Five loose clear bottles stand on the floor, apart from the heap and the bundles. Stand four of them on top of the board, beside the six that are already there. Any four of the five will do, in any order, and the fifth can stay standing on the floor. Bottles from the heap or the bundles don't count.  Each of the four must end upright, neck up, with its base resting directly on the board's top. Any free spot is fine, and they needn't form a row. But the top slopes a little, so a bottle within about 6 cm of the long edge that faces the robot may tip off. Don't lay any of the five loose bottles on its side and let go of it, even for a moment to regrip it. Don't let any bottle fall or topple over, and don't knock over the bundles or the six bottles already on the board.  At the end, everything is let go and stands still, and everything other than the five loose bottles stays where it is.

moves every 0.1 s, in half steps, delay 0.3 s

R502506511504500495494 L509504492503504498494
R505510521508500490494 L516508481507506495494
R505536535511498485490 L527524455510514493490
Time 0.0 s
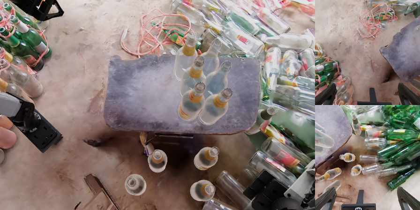C569 R562639254532590531576495435093 L428636374529587540578503437093

R502550549515496480493 L534528436513516491493
R493576563518492480490 L544542412514522488490
R493588578521490481494 L553550401515526487494
R489596587524486481491 L560558393513528484491
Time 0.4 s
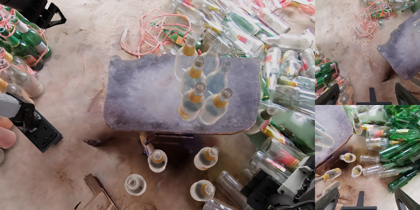C569 R561643256531590531577495436085 L430639371530587538575503434085

R488596593526486482493 L563558394512526482494
R487596594530488480500 L567554396510524479500
R484594596532488480500 L571554395509524477500
R482590590534490482500 L575552393507524475500
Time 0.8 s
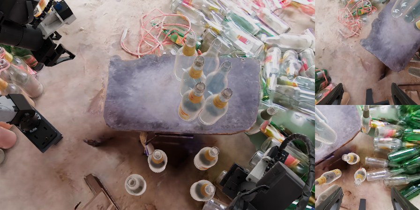C569 R554667265529588536583495444072 L438652348542584533557504418071

R481586586532490483500 L577550389505526472500
R484570572529492485500 L581554384502526474500
R485556559523494487500 L583558380501528477500
R493520546522496490500 L585556376500530476500
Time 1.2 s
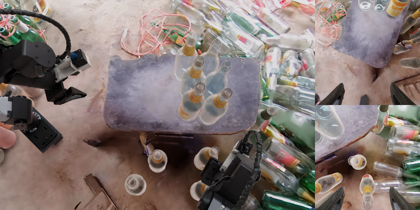C569 R546689274528585544588496452070 L447664325554581523534504406070

R499500537519496492500 L586554371497532475500
R504488527515498494500 L582550369495534472500
R502490521511498495500 L583546363495538472500
R500494514508498497500 L575544361492540474500
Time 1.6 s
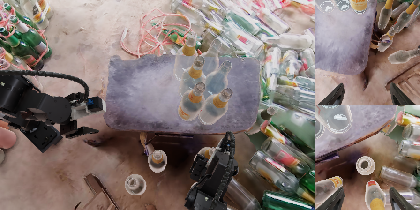C569 R542702280527583549590497457070 L456679304561579510510505401070

R498496511 L569544360490542475500
R498498508 L558534380489536481500
R498498508 L550526396489532484500
R497498507 L538508432491520487500
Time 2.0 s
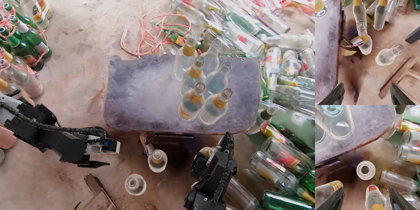C569 R542701281528580553590496457070 L465693283564577497488506401070

R499498506 L534494457494510487500
L528480474494504487500
L522478480495502489500
L518480483496502491500
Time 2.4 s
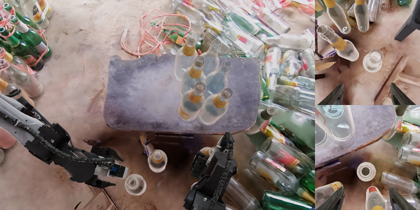C569 R542700282529579554590496457070 L469702271564576487474505404070

L517484486497502492500
L515484487498502494500
L514486488
L512488489
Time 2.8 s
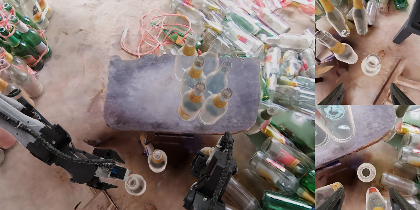C569 R542700283529579554590496457070 L471701269566574485474504404070

L508492494
L503498498
hold
hold
